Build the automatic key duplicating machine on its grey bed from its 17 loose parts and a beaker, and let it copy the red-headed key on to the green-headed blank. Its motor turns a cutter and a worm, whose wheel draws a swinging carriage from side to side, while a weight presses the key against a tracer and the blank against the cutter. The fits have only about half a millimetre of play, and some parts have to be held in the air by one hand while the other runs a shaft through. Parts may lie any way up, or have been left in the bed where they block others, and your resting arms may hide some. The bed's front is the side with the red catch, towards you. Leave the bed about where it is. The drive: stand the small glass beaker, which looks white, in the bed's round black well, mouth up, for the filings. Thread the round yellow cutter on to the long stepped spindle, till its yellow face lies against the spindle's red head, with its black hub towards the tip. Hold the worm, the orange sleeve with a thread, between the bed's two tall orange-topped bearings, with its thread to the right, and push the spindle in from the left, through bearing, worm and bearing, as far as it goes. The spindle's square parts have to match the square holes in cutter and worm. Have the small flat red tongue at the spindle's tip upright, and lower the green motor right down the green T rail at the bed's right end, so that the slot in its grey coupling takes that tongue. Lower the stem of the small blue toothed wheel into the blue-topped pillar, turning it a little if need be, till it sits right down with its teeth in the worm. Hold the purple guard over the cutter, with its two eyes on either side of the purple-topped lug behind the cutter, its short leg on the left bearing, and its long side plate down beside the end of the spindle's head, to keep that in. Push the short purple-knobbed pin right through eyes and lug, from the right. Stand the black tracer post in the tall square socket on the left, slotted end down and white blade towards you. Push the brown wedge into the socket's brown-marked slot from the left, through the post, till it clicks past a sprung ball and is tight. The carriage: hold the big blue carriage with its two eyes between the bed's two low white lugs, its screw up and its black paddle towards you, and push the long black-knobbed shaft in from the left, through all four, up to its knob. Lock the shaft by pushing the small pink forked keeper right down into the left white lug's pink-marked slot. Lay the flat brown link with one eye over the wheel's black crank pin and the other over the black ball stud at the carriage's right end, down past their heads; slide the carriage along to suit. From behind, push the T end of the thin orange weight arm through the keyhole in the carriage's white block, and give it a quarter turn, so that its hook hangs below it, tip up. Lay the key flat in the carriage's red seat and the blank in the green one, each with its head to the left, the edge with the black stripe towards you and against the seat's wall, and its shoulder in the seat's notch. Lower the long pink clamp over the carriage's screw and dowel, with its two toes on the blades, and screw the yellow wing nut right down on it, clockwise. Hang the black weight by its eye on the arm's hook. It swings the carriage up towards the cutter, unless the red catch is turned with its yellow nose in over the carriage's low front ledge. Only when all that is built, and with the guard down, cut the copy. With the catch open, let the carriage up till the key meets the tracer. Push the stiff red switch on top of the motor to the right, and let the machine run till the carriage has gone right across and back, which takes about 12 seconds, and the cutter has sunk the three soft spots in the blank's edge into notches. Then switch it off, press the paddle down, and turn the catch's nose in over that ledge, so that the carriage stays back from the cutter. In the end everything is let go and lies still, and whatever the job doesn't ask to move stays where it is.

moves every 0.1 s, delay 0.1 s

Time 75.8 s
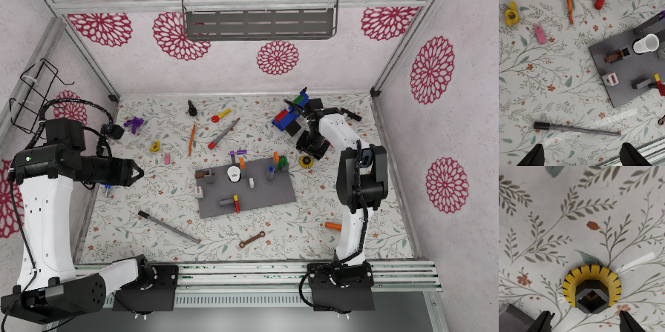C564 R553716366499600506585504447047 L419661323528589535595478478058

R501530488492501499500
R501527488493501499500
R501526489493501499500
R501526488493501499500
R501525489493500499500
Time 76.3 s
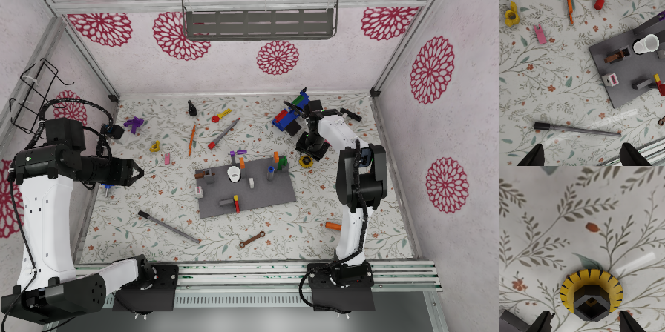C564 R553718365499600505585504447047 L419661323528589536595478478058

R501522489493500499500
R500514493496500499500
R500504497
R500502498
R500502498
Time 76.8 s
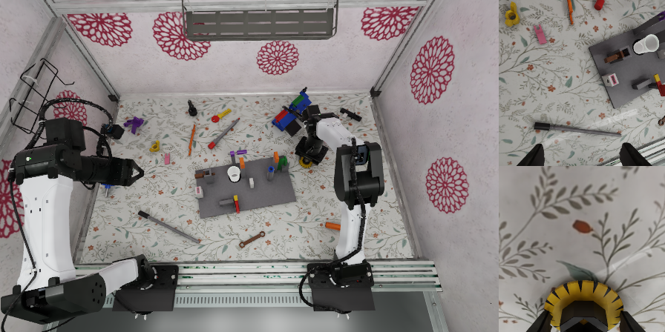C564 R553724363500600500585500447047 L419661323528589536595478478058

R500502498
R500502498
R500502498
R500502498
R500502498
R500502498
R500502498
R500502498
R500502498499500500460
R500502498499500500460
R500502497499500499472
R500502497499500499472
R500502497499500500472
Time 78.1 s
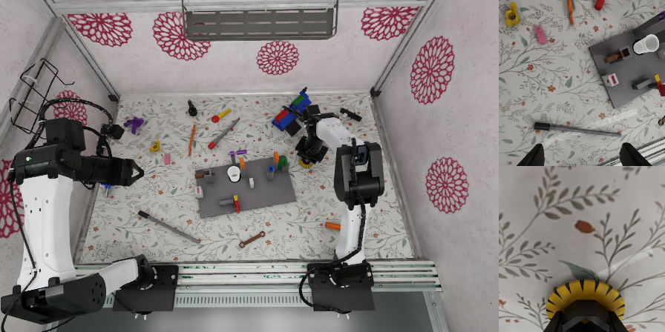C564 R553724363500600501584501446029 L419661323528589536595478478058

R500501497
R501501497
R500501497
R500501497
R500501497
R500502497
R500501497
R500501497
R500501497
R500501497
R501501497
R500501497
R500501497
R501490492496500500490 L506498507501496498500
R502478487494500499490 L511496513501492496500
R498464489494502501490 L514495517502490495500
R493450497496503503490 L514495519502489494500
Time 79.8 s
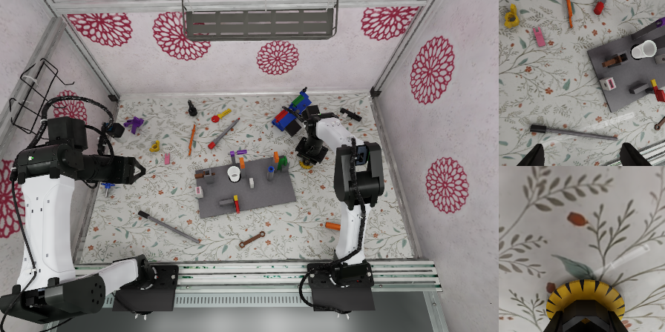C564 R553723361501600497584498446029 L420660324529588537595476482058

R489446506500504504490 L511495518502489495500
R483446507502505507490 L519494520501489494487
R479449502501506508490 L528493522502489492487
R476448501502508510490 L535491525502489491492
R481455502502506508490 L524490522503490494500
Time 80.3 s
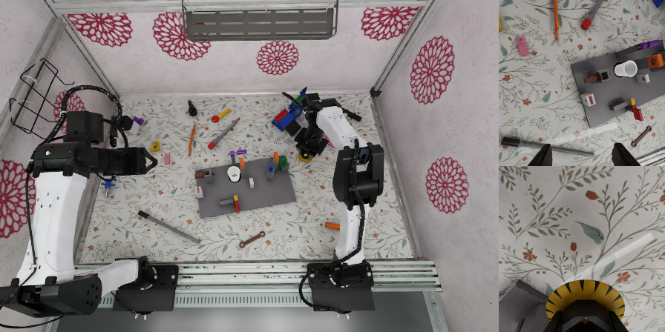C564 R549710363496600496581501442029 L430659330534585540594467491046

R478456500502507509490 L524489521503489493485
R474454499502508511490 L528487521503489492485
R469450499503509513490 L536484521504489490492
R474456499503507511490 L527486519504491493500
R473456497503508512490 L528484519504490492490
